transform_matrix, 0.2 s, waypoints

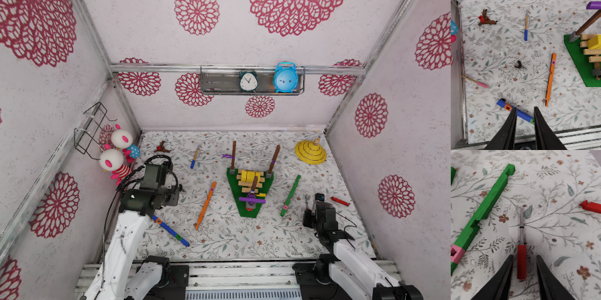R 233 -324 21, 65 -14 -75, -19 -98 2, 35. L 248 273 208, 50 -6 -87, -14 -99 -1, 27. Camera -93 83 909, 62 -3 -79, -2 -100 2
right matrix: 0.738 -0.189 0.648 0.233 -0.131 -0.982 -0.138 -0.324 0.662 0.017 -0.749 0.021; gripper: 0.035
left matrix: 0.857 -0.141 0.496 0.248 -0.127 -0.990 -0.061 0.273 0.500 -0.010 -0.866 0.208; gripper: 0.027

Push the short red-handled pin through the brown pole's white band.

right matrix: 0.738 -0.165 0.654 0.239 -0.117 -0.986 -0.116 -0.323 0.664 0.009 -0.747 0.018; gripper: 0.036
left matrix: 0.855 -0.152 0.496 0.249 -0.135 -0.988 -0.071 0.272 0.501 -0.006 -0.865 0.208; gripper: 0.028
